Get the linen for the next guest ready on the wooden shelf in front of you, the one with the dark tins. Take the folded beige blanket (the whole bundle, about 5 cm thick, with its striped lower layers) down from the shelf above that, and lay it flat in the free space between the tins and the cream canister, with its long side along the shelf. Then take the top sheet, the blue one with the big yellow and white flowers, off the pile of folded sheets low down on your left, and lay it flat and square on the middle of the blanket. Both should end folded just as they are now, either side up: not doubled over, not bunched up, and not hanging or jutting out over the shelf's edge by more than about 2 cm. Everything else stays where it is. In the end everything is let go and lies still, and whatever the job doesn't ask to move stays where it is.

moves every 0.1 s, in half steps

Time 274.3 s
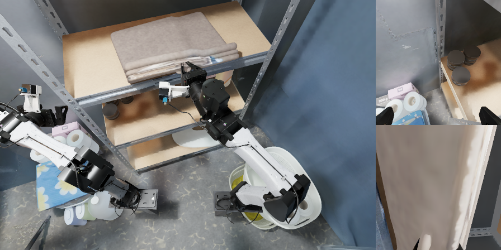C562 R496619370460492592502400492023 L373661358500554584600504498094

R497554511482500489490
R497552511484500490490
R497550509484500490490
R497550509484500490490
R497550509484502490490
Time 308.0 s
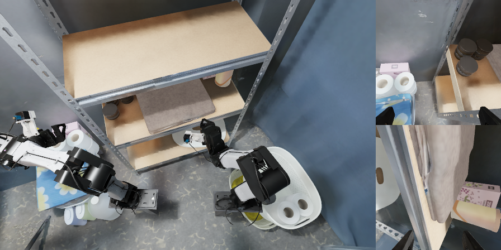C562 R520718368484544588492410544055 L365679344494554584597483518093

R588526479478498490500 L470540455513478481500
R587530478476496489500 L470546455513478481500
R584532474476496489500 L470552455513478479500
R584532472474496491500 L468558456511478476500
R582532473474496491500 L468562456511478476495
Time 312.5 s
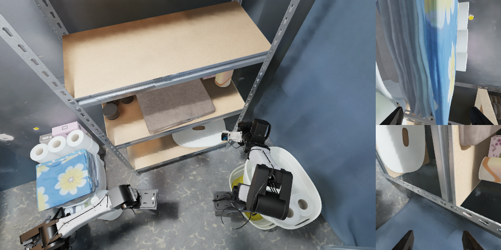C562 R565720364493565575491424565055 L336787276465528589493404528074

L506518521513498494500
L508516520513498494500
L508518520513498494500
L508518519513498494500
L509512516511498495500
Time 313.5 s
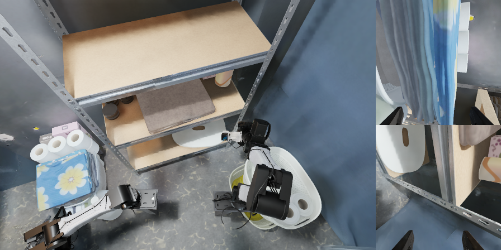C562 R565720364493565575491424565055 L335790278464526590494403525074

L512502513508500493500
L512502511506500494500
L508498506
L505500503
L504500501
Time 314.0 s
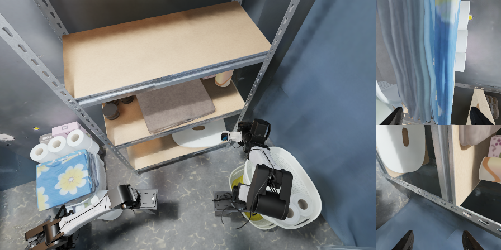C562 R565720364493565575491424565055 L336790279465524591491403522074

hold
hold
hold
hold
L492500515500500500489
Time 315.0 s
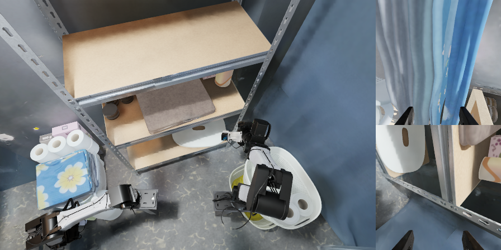C562 R565720364493565575491424565055 L340793291468523592483403519049

L431456513493496519500
L438448509493496517500
L442440501495498516500
L442434495495498518500
L444442494493498519500
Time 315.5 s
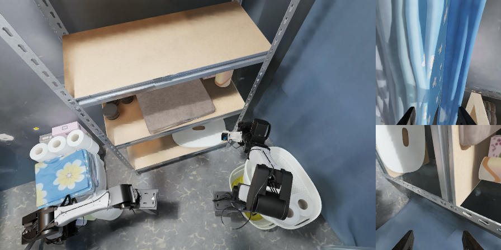C562 R565720364493565575491424565055 L337790294467524591482403519047

L449448499495498516500
L451458504495500516500
L455464510496500514500
L456470507496500514500
L456474507494500514500
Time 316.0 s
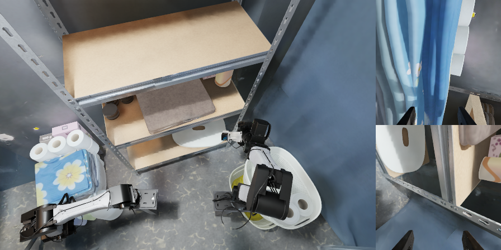C562 R565720364493565575491424565055 L335788296466524591482403519047

L458480507495500516491
L459484504493502519491
L459484504494502521495
L462484505494504523483
L461490503494504523483
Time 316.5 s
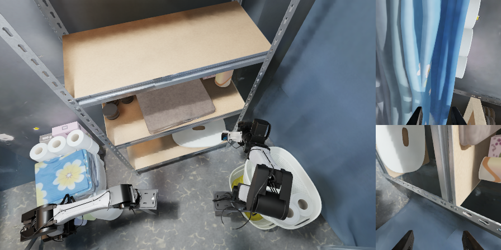C562 R565720364493565575491424565055 L335790295465527590479404520028

L461486503497504524468
L461480503499506523476
L462478505499506523489
L462480507498506521490
L464480507496504522490
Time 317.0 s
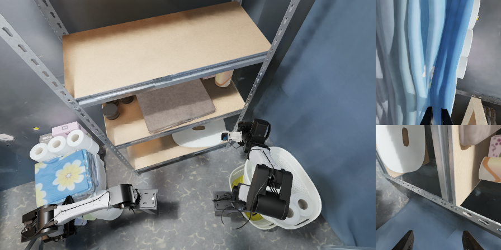C562 R565720364493565575491424565055 L335791295465525590480404519011

L464480507496504520490
L464480507496504520490
L464480507496504520490
L464480507496504520490
L464480507496504520490
L481488500498504513490
L498498492500502506490
L501496483499502511490
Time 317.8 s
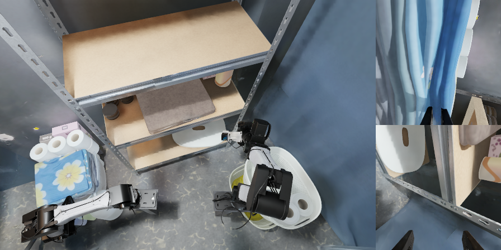C562 R565720364493565575491424565055 L335791295465525590482404520011

L505494475498502513491
L509492468498504515491
L513492460498502513491
L514492456499502511491
L516490457500500508491
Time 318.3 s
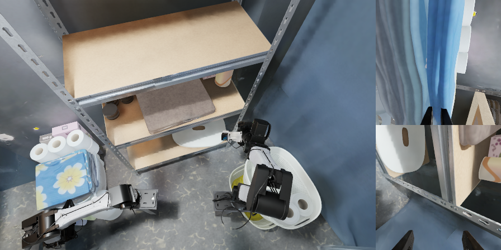C562 R565720364493565575491424565055 L337790290466525591488403522010

L510492470500500506491
L505490484
L500492492
L494494494
L494496494499500502525
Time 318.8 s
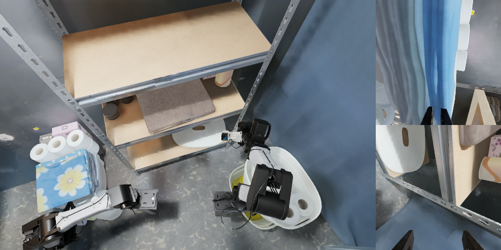C562 R565720364493565575491424565055 L339790287466524591489403521012

L493500492499500502525
L493502490499500502540
L491506490499498502540
L484506495501498502533
L474504497501498502514
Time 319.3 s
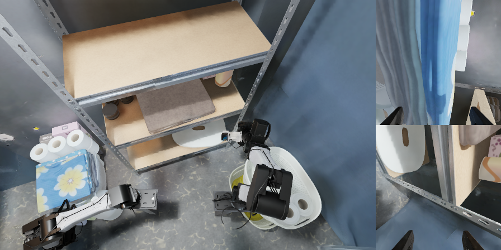C562 R565720364493565575491424565055 L337790286466523591490403521074

L467504502
L465500509
L469500516
L472500523
L478498517
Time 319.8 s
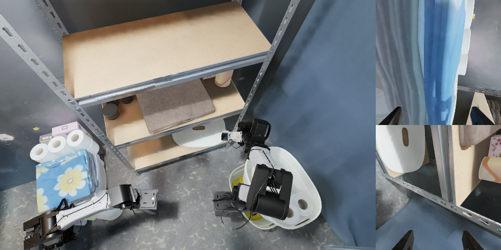C562 R565720364493565575491424565055 L334792288465523591489403521075

L476492511
L471488509497498505500
L471486509498500507500
L468484512496500507500
L464480511497500509500
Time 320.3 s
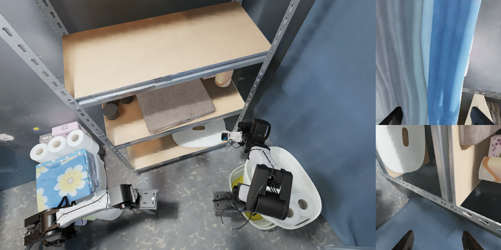C562 R565720364493565575491424565055 L334793292466524591486403520075

L466480511497500509500
L466478504497498509500
L466476500495498510500
L469476495495498510500
L467472493495500512500
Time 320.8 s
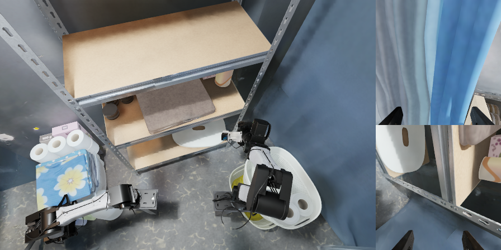C562 R565720364493565575491424565055 L334794294466524591484403519075

L467472493495500512500
L467472493495500512500
L469474493495500512500
L477480494497500509500
L491492497
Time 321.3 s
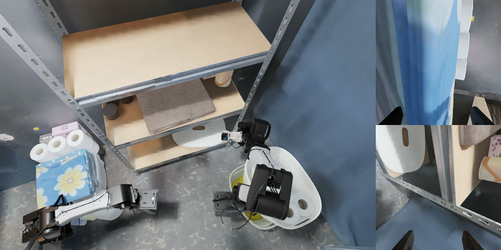C562 R565720364493565575491424565055 L330790293464523590490403521075

hold
L504506501
L504506501
L504506501
L504506501
L502506501
L502506501
L502504501
L502504501
L502504501
L502504501
L502504501
L502504501
L502504501
L502504501
L502504501
L502504501
L504502499500500500479
L503498497499500498479
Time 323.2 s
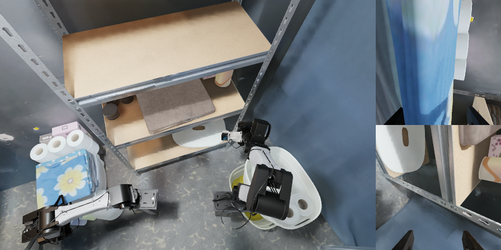C562 R565720364493565575491424565055 L329790293464523590490403521061

L505492496499500498470
L505488494500500500481
L503486495500500500469
L503484495498500501479
L501484496498500501472
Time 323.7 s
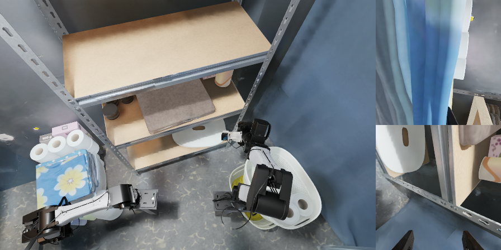C562 R565720364493565575491424565055 L330790293465522591490403520015

L501486496498500501482
L499488496496500501490
L498490494496500499491
L498490494496500499491
L498492494496500501491
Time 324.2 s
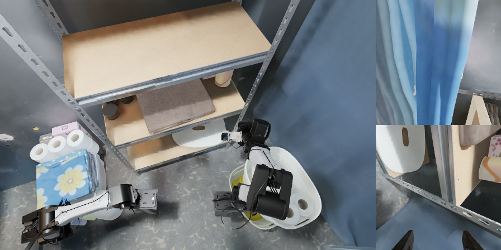C562 R565720364493565575491424565055 L330789293465522591490403520010

L497494497
L498494499
L498494499
L498496499
L498496499
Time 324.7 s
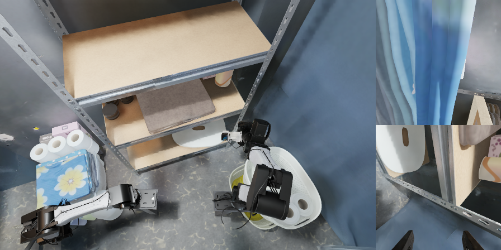C562 R565720364493565575491424565055 L330789293465524591490403522010

L498496499
L498496499
L498496501
L498496501
L498496499
hold
hold
L498498501
L498498501
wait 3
L495462506
L495428510
L492398515
L484386515
L483386513499498502491
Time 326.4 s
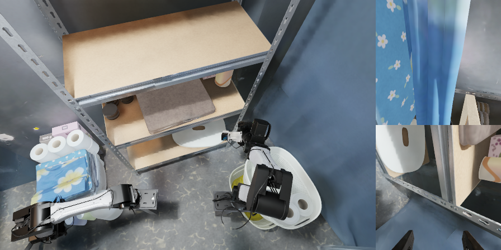C562 R565720364493565575491424565055 L330773295465524591489403521010

L486390510
L490388507498492499491
L489386505498490499491
L489380505496488499491
L484376503496488499491
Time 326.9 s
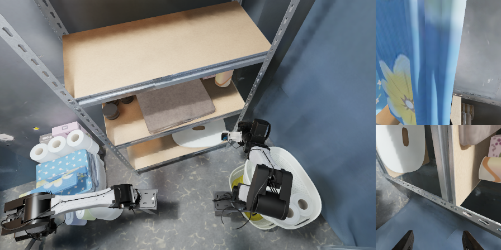C562 R565720364493565575491424565055 L330751296462527588486404523010

L491376499494484500491
L499376498494482500491
L524382497493474496491
L541384496492468494491
L560386492489460493491
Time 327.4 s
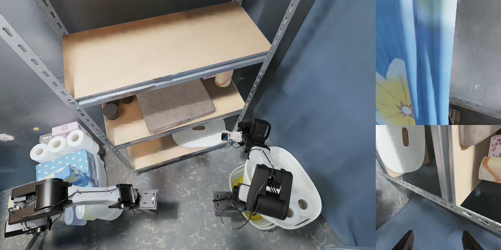C562 R565720364493565575491424565055 L337728296452535581477406527010

L566384484488456493491
L569384479486452496491
L570388477486450494491
L576398475486448488491
L582408473487446483491
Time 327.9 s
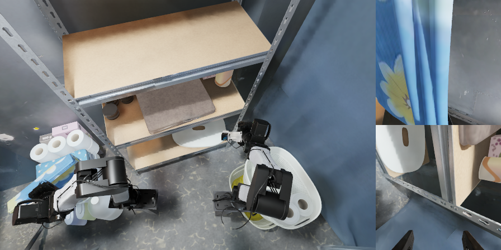C562 R565720364493565575491424565055 L355703295433543561469409529010

L588418481489452478491
L597430489491458476491
L601436503492470473491
L600428513492478475491
L601416522492488480491
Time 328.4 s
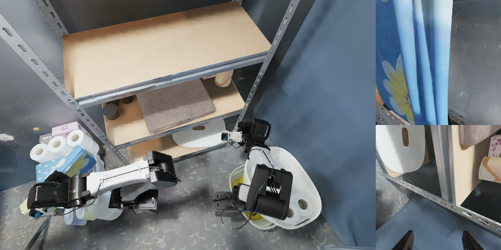C562 R565720364493565575491424565055 L374688296429553546456415529010

L602416525490492482491
L601422530490496482491
L600428532491500484491
L583440533492506488491
L564452531494510494491
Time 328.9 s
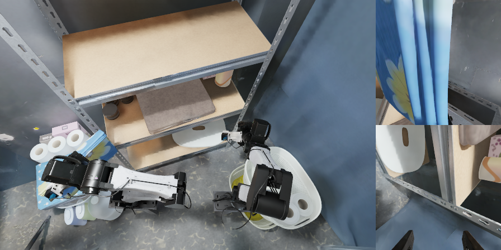C562 R565720364493565575491424565055 L398672307439562549452421538010

L533462519496506499491
L522458525499508504491
L517448535501514510491
L506446534504512513491
L505442538508512514491
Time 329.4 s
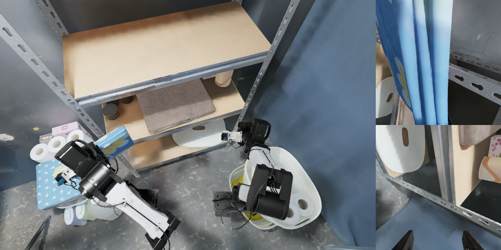C562 R565720364493565575491424565055 L414670316458567561459426553010

L505444543508512512491
L497448539508510514491
L507448542512512513491
L510450541514514512491
L532448544519526513491
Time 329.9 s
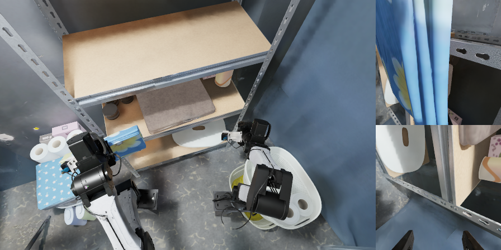C562 R565720364493565575491424565055 L424668321473568568474427563010

L541448544522530510491
L543452539524528509491
L547452538528528508491
L548454540530528508491
L548456546528526504491
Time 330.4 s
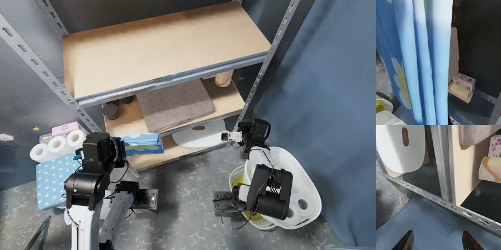C562 R565720364493565575491424565055 L440667324500566575500425566010

L549458558532518503491
L558456566537514499491
L545454566539504497491
L542448575543488491491
L541442586549480489491
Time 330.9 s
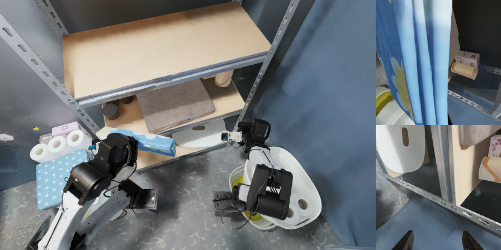C562 R565720364493565575491424565055 L453668328516561578516421559010

L554442588553482488491
L541442580545478484491
L533436574545476482491
L529432567544476480491
L531438562542478481491
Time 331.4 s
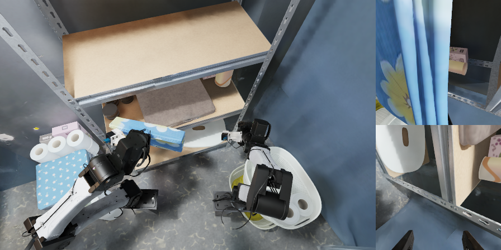C562 R565720364493565575491424565055 L462668336518551584517414548010

L531442555538482482491
L522442552536480481491
L516442545534480481491
L514442540532482482491
L514444538531484484491
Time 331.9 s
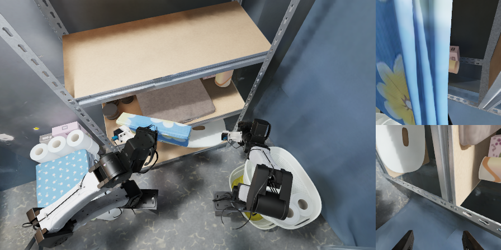C562 R565720364493565575491424565055 L468667340519543588514410541010

L511448536529484485491
L511450536527484486491
L508450533525484486491
L504448528523484487491
L499450525523484487491
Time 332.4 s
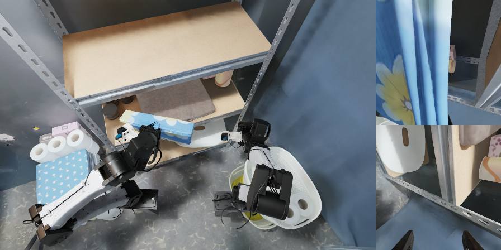C562 R565720364493565575491424565055 L471666342519539590513408537010

L496452522521484487491
L494454523521484487491
L494454521519484488491
L494458521517486488491
L496464516515490489491
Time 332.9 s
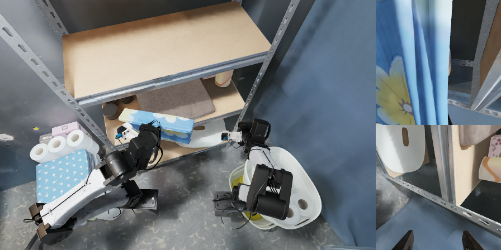C562 R565720364493565575491424565055 L471664344516534593510406533010

L497468511512492490491
L498476507510496491491
L499484504505498494491
L501492502
hold
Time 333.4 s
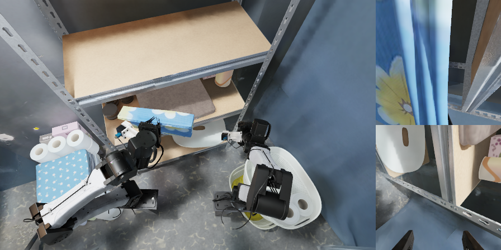C562 R565720364493565575491424565055 L470661345515529595506404528010

hold
hold
hold
hold
hold
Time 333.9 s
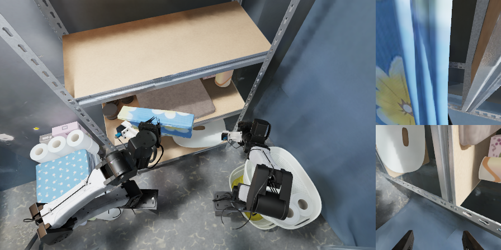C562 R565720364493565575491424565055 L470661345515529595506404528010

hold
hold
hold
hold
hold
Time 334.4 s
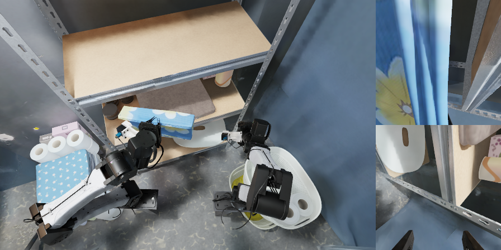C562 R565720364493565575491424565055 L471661345516529594506404529010

hold
hold
hold
hold
hold
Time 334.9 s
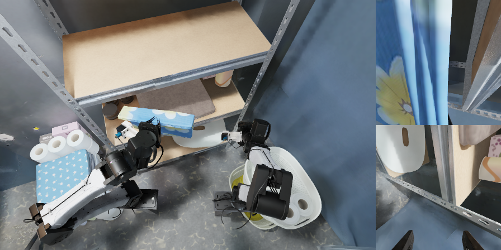C562 R565720364493565575491424565055 L471661345516530594506404529010

hold
hold
hold
hold
hold
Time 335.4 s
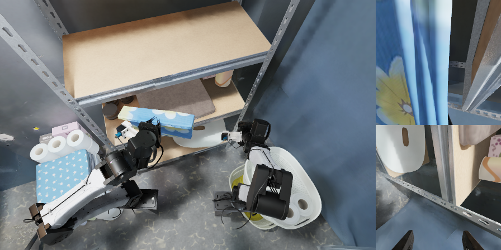C562 R565720364493565575491424565055 L471661345516530594506404529010

hold
hold
hold
hold
hold
